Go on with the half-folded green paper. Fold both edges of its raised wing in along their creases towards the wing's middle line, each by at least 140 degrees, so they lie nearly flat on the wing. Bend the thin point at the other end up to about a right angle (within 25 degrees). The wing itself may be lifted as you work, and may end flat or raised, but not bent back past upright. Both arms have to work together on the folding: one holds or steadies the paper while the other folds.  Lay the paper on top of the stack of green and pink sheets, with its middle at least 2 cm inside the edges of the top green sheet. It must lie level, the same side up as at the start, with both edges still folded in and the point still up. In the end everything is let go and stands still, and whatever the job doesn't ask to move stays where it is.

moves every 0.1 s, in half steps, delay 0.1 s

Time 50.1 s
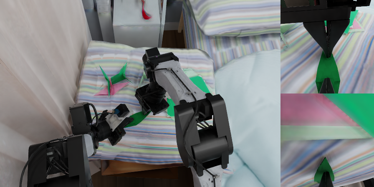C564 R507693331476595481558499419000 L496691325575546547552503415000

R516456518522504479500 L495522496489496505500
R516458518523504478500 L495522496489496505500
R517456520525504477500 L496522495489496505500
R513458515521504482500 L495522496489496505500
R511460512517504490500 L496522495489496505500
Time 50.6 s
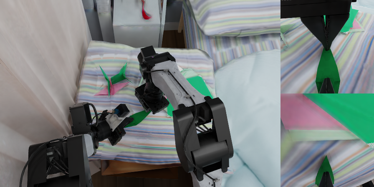C564 R509692333488599489558498419000 L496691325575546547552503415000

R506464508514504495500 L496522495489496505500
R505464506510504497500 L495522496489496505500
R502464506510504497500 L495522496489496505500
R502464506510504497500 L495522496489496505500
R501466504509502499500 L496522495491496504500
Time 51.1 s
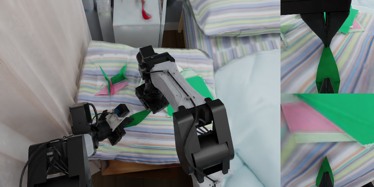C564 R510690334492599493557499418000 L496691325575546547552502415000

R498478501 L496522495491496504500
R499494498 L496522495491496504500
R499504496 L496524495489496505500
R500506497 L495524494488496504500
R500506497 L496524495488496504500
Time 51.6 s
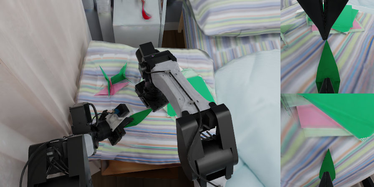C564 R510686335492600497557502418000 L496691325575546547552502415000

R502506499 L496524495489496505500
R500504500 L496522495489496505500
R500504500 L496522495491496504500
R500504500 L496522495491496504500
R500504500 L496522495491496504500
R500504500 L496524495489496505500
R498504501 L495524494488496504500
R498504501 L495524494488496504500
R500504500 L496524495489496505500
R500504500 L496522495491496504500
R498504501 L496522495491496504500
R498504501 L496522495489496505500
R498504501 L495524494488496504500
L495524494488496504500
L496522495491496504500
L496522495491496504500
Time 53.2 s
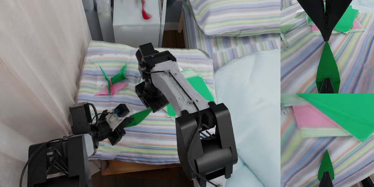C564 R510687334492600496557501418000 L496691325575547547552503415000

L496522495489496505500
R510506507505502494523 L496524495488496504500
R521514515511502487523 L495524494488496504500
R519514513511502487516 L496522495491496504500
R521522509508502487500 L496522495491496504500
R520524507506502488500 L496522495489496505500
R518522504506502491500 L495524494488496504500
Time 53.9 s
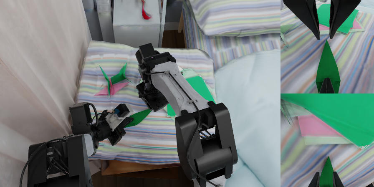C564 R512688337497600500557502418022 L496691326575547547552503415000

R513524501502502493500 L495524494488496504500
R510526497 L496522495491496504500
R509524499 L496522495491496504500
R508524497 L496522495489496505500
R508524497 L495524494488496504500
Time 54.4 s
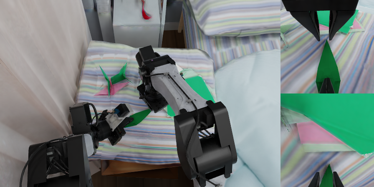C564 R513691338499600502557502418022 L496691326575547547552503415000

R509524496 L495524494488496504500
R508524494 L496522495491496504500
R508520494 L496522495491496504500
R508516494 L496522495489496505500
R508512494 L497524492488496504500
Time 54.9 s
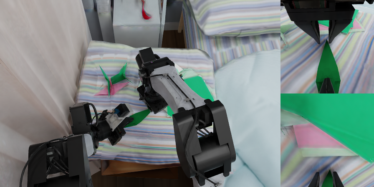C564 R513693338499600502557502418022 L496691326575547547552503415000

R510512493 L497524492488496504500
R510510493 L496522495489496505500
R510510493 L496522495491496504500
R508508494 L496522495491496504500
R506504498 L496522495491496504500
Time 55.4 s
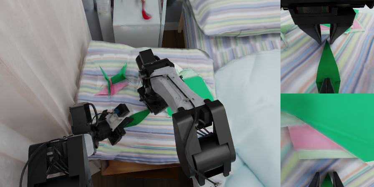C564 R514695337500600502557502418022 L496691326575547547552503415000

L497524492488496504500
L497524492488496504500
R503502500502502499495 L497524492488496504500
R503502500502502499495 L495524494488496504500
R503502500502502499495 L495522494489496505500
R503502500500500500495 L496522495489496505500
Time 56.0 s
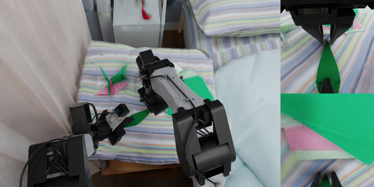C564 R514695337500600501556501417018 L496691326575547547552503415000

R501502502500500500495 L496522495489496505500
R501502502501500502495 L496522495489496505500
R500502503503500500495 L496522495489496505500
R500502503501500502495 L496522495489496505500
R500502500500500500495 L496522495489496505500
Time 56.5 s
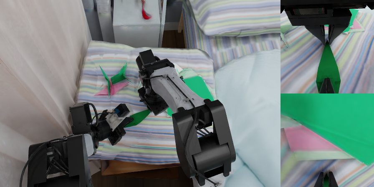C564 R514695337501600501556501417009 L496691326575546547552503415000

R500502500500500500495 L496522495491496504500
R500502500500500500495 L496522495491496504500
R500502500500500500495 L496522495491496504500
R500502500500500500508 L496522495491496504500
R500498500504500495500 L495522494491496504500
R500494500507500490500 L495522494491496504500
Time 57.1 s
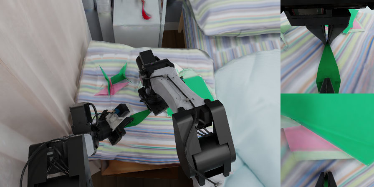C564 R514695337501600501556501417008 L496691326575547547552503415000

R500492500511500485500 L496522495491496504500
R500488500513500481500 L496522495491496504500
R499486498515500479500 L495522494491496504500
R497482500515500479500 L496522495491496504500
R497484500512500486500 L496522495491496504500
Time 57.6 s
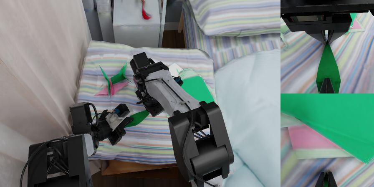C564 R514694337512599508556500417008 L496691326575547547552503415000

R497484500508500494500 L495522494491496504500
R497486500 L495522494491496504500
R496486501 L495522494491496504500
R496486501 L496522495491496504500
R497486500 L496522495491496504500
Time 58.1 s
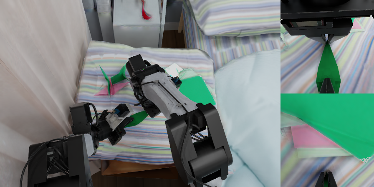C564 R514694337515598510556500417008 L496691326575547547552503415000

R496486501 L495522494491496504500
R497486500 L495522494491496504500
R497486500 L496522495491496504500
R497486500 L495522494491496504500
R497488500 L495522494491496504500
R497488500 L495522494491496504500
R497488500 L495522494491496504500
R497488500 L495522494491496504500
R497490500 L495522494491496504500
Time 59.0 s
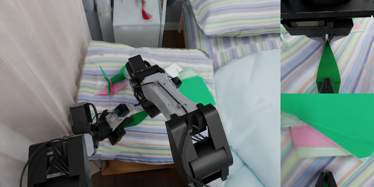C564 R514694337515598511556501417008 L496691326575546547552503415000

R497490500 L495522494491496504500
R497494500 L495522494489494505500
R497496500 L495522494489494505500
L495522494489494505500
L495522494489496505500
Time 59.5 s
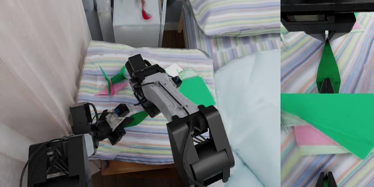C564 R514692337515598512556502417008 L496691326575546547552503415000

L495522494491496504500
L495522494491496504500
L495522494491496504500
L495522494491496504500
L495522494491496504500
R498504501500500500514 L495522494489496505500
R498504501500500500511 L495522494489496505500
R500504503500500500506 L495522494491496504500
